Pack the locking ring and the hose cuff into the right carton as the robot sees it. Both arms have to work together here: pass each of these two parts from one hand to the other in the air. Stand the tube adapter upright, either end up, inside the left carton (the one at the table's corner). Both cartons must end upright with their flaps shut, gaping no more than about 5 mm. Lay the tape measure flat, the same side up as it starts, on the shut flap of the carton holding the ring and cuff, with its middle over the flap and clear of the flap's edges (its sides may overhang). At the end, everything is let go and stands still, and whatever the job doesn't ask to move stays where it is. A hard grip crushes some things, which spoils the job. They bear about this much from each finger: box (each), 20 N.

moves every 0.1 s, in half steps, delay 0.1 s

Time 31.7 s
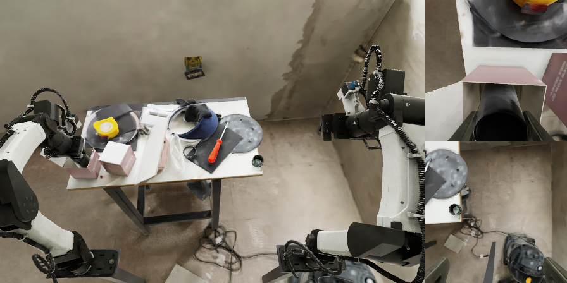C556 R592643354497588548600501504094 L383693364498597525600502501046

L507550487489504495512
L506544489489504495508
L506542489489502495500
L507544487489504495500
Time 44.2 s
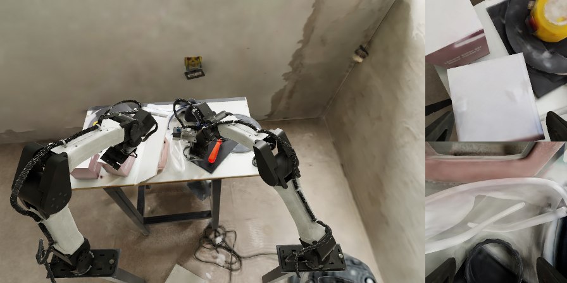C556 R480714381444583501503501600081 L418693366448582525544500590093

R503506497 L502506502
R503506497 L502506502
R503506497 L502506502
R503504497 L502506502
L502506502
L502506502
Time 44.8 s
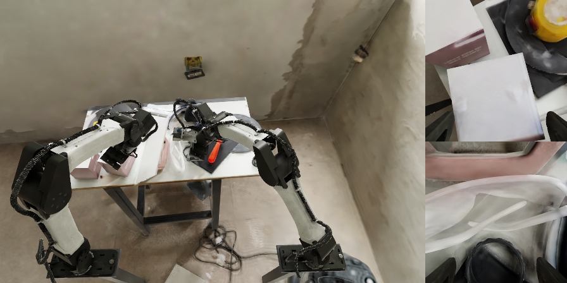C556 R481715381444583500503502600081 L418693366448582525544500590093

L503506503
L503506503
L502506502
L502506502
L502506502
L503506503
L503506503
L503496503503498495500
L503486505506498493500
L503480505508498493500
L503476505510498492500
L503476505510498492500
L503476505508498492500
L503476505508498492500
L503476505508498492500
L503476505508498492500
L503476505508498492500
L503476505510498494500
L503478505509500496500
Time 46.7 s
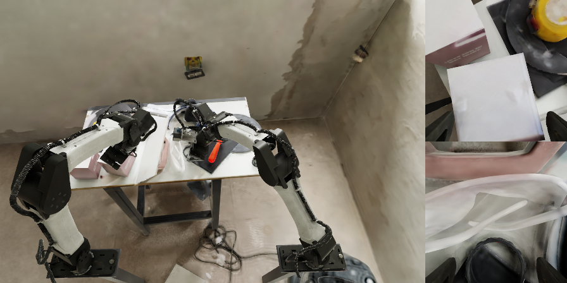C556 R481715381444583500503502600081 L418693366450583524543499590093

L503480505509500498500
L501482506508500500500
L501490506
L501494506
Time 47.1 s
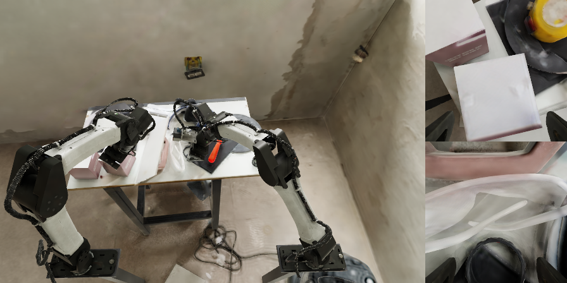C556 R481715381444583500503502600081 L418691365452584526543496590093

L501496506
L501496506
L499496506
L499496506
L499496506
L499496506
L499498504
hold
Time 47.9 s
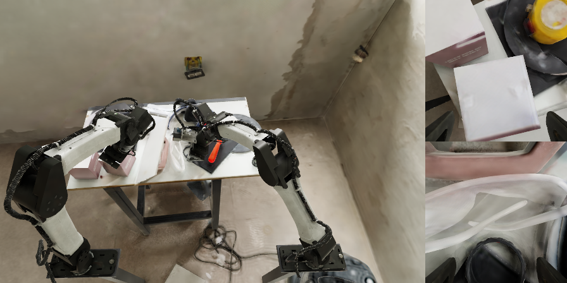C556 R481715381444583500503502600081 L418690366451583527543496590093

hold
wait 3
L500504500498500502500
L500510500496500501500
L500516500493500503500
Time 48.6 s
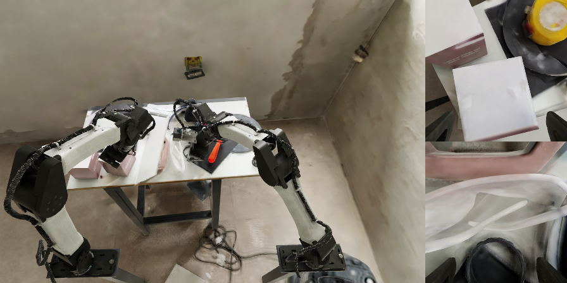C556 R481715381444583500503502600081 L418690366451583528543495590093

L498522498491500504500
L499526496491500504500
L499530496489500506500
L497532495489500506500
L497530495489500506500
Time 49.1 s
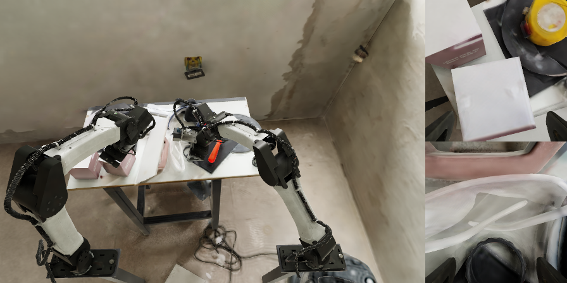C556 R481715381444583500503502600081 L418690367451583528542495590093

L497528495489500504500
L499526494489500504500
L499526494489502504500
L499526494489502504500
L497524495491500504500
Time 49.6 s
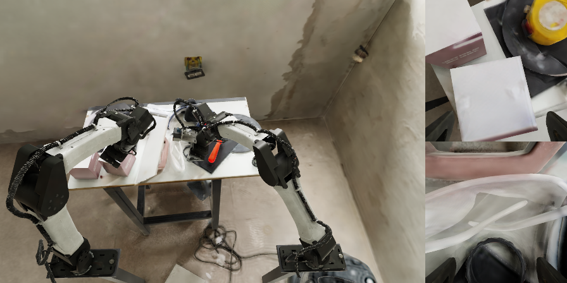C556 R481715381444583500503502600081 L418692367450583526543497590093

L499516494493500503500
L499508496
L499502496
L499500496
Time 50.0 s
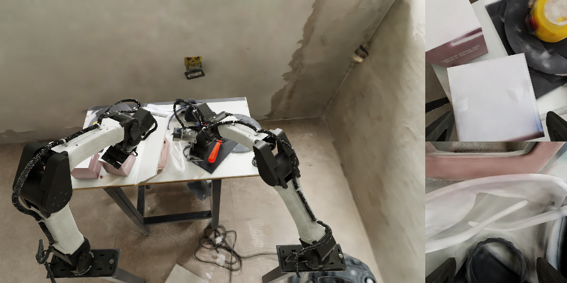C556 R481715381444583500503502600081 L418693367450583525543499590093

L499500496
L499500496
L499502496
L499500496
L499500496
L499502496
L499500496
L499500496
R500500500500500500495 L499502496
R500500500500500500495 L498504498
L498504498
L498502498
R500500500500500500495 L500504498498502500495
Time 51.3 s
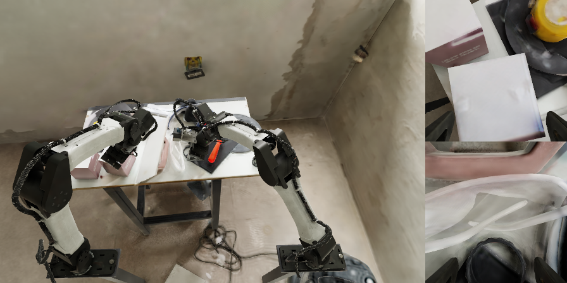C556 R481715381444583500503502600076 L418693366449583524543499590093

R500500500500500500495 L498502498498502500495
R500500500498500500494 L498504498498500500494
R500500500500500500494 L500504498498500500494
R500500500500500500494 L502502498498502500494
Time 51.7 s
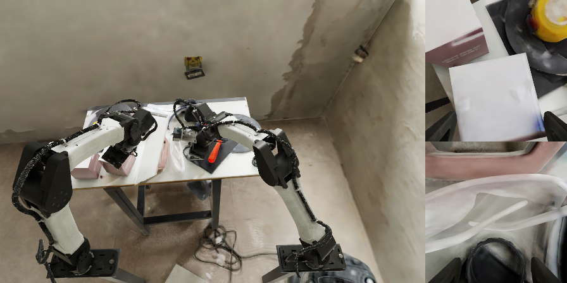C556 R481715381444583500503502600069 L418693366449583524543499590088

R498500500500500500494 L500502498498502500495
R500500500500500500494 L500502498498500500495
R500500500500500500494 L500502498498500500507
R500500502500500500494
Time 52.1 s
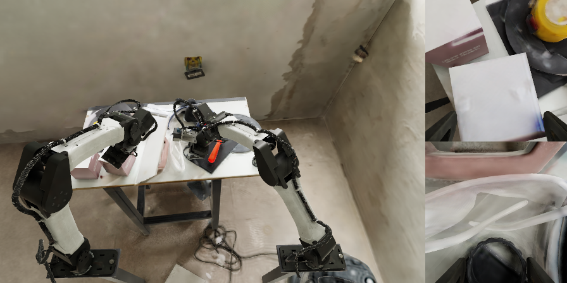C556 R481715381444583500503502600059 L418693366449583524543499590088

R500500500500500500494
R500500502500500500494
R500500500500500500495
R500500500500500500495
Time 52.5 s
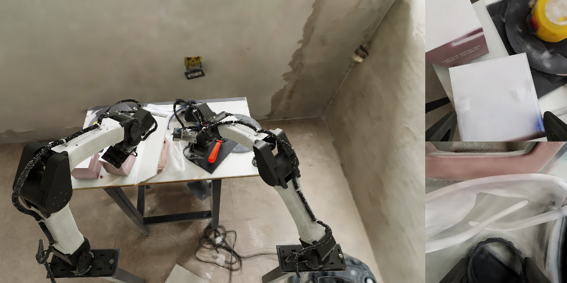C556 R481715381444583500503502600056 L418693366449583524543499590088

R498500500500500500507
hold
R500478502501502506500 L500498498498500498500
R500456502503504513500 L502494498497500493500
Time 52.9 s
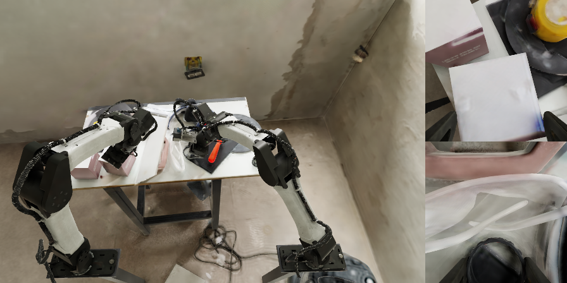C556 R481715381444583500503502600056 L418693366449583524543500590088

R498434502504506517500 L502486498495502485500
R496414501507508522500 L502478498494502478500
R494392509511510527500 L503472497493502468500
R490372518516512532500 L503466497492502461500
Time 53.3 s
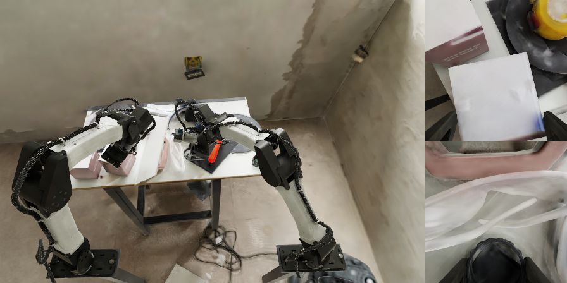C556 R482713377442581498504506600056 L418694366455587521543500590088

R487364524519512535500 L502460498493500456500
R488370526519512533500 L504456501498500454500
R489392522516510528500 L507454504502502462500
R489406520515508524500 L511454505503502466500
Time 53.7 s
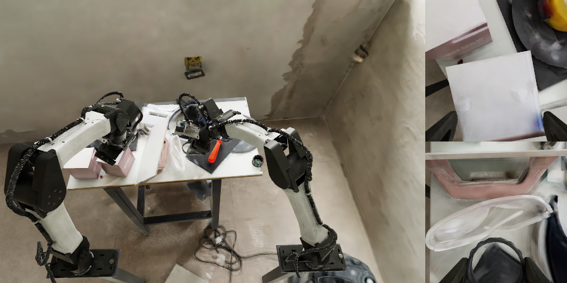C556 R481701379434575504508503600056 L416692365471595513541500591087

R492414517514508521500 L513456507506504471500
R494418517514508521500 L508456510508502473500
R496416518514506521500 L506456510509502475500
R496414518516506520500 L506456511511500478500
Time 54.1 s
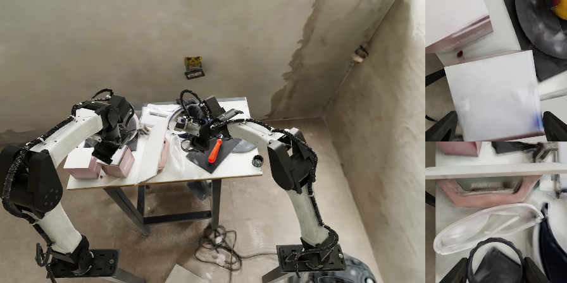C556 R480698379431572505510503599056 L416692365482598510541499591087

R496418518516506520500 L506456511511500480500
R497424516515506518500 L503452513510500473500
R495432515515504516500 L501448515508498465500
R497436516514504513500 L499450514509498467500
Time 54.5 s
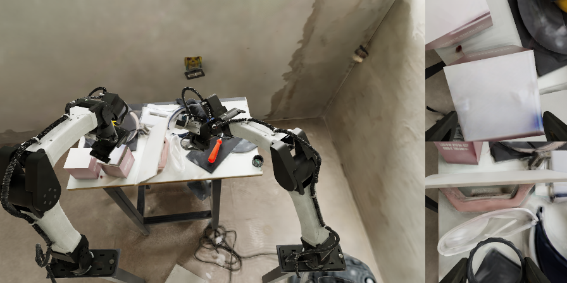C556 R480695379429570506512503599056 L416690364492599507540497592086

R497438516514504513500 L503456513511500478500
R497438516514504513500 L510462512513504486507
R497438516514502513500 L512462513514504491500
R497444514514502513500 L509462516516502493500
